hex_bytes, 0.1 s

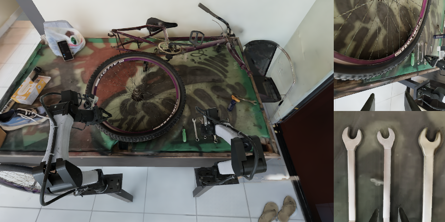R 232 940 458, -2 93 37, 100 0 7, 21. L -303 726 429, 58 72 37, 76 -64 6, 33. Camera 978, -1 84 54, 100 1 0

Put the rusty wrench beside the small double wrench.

8B59077CF8218297CBC5E800800800800800800A1F
